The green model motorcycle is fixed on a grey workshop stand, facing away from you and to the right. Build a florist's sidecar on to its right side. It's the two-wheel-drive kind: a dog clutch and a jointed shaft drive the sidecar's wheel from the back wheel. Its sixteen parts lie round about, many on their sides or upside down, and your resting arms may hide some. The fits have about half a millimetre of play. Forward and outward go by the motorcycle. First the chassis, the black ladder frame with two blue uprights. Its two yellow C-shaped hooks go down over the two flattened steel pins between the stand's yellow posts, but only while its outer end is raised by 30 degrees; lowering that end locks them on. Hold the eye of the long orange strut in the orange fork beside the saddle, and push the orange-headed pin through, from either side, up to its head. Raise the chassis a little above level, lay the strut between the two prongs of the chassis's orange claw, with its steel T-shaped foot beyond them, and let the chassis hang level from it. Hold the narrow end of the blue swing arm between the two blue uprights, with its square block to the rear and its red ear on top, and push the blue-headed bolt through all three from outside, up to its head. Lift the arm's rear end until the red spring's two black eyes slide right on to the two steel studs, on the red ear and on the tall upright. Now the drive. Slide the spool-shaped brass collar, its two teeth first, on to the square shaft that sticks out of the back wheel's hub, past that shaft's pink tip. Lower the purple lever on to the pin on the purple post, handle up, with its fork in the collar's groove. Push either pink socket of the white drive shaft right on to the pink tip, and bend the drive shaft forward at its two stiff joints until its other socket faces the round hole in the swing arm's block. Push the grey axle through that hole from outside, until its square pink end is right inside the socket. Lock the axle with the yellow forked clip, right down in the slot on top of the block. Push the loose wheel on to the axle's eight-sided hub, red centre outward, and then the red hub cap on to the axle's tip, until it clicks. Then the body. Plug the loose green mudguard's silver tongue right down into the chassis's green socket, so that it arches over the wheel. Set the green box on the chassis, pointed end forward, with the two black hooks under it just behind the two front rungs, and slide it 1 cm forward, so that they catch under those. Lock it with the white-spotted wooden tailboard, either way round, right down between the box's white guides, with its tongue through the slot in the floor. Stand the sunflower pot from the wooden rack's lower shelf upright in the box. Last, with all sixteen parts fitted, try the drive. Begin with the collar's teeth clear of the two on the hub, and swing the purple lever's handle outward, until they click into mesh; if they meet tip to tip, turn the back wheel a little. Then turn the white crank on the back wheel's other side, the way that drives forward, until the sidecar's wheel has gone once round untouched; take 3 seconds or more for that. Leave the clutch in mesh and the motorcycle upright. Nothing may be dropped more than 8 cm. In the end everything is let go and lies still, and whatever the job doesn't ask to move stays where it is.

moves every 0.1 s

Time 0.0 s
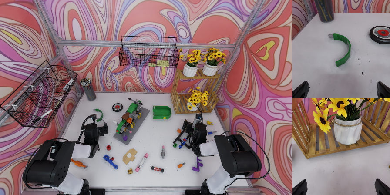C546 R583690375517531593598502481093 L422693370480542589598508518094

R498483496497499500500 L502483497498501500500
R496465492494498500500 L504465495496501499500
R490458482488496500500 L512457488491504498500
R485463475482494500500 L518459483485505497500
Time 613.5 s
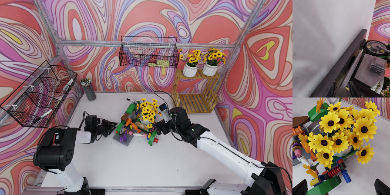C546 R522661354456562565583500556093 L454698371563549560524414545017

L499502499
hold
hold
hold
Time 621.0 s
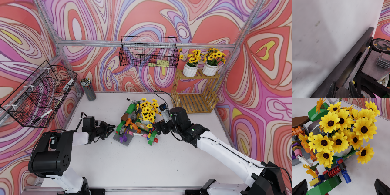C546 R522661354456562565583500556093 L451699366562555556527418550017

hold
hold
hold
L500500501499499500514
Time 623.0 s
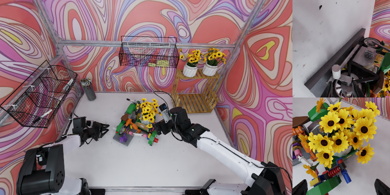C546 R522661354456562565583500556093 L443688360560554559525417550027

L497471454497503500500
L505468449497503500500
L511470448495503500500
L511488461493502499500
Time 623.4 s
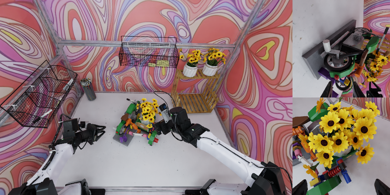C546 R522661354456562565583500556093 L443674348560552561526415546027

L507502475492502499500
L504510487492501499500
L502509492494501500500
L501506495497501500500
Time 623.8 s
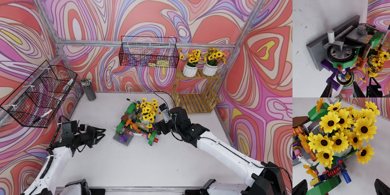C546 R522661354456562565583500556093 L444675344560554558525417550027

L501504496
L501503498
L501503498
L500502499
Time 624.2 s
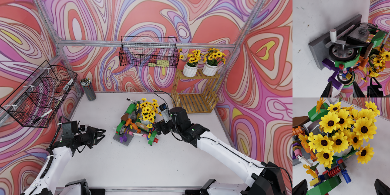C546 R522661354456562565583500556093 L444675343561555557526418551027

hold
hold
hold
hold
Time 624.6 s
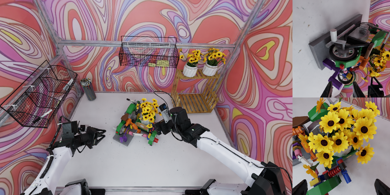C546 R522661354456562565583500556093 L444676343561555557526418551027

hold
hold
hold
hold
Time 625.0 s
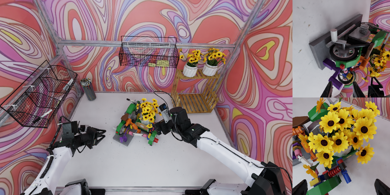C546 R522661354456562565583500556093 L444676343561555557526418551027

hold
hold
hold
hold
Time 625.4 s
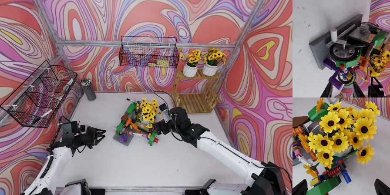C546 R522661354456562565583500556093 L444676343561555557526418551027

done
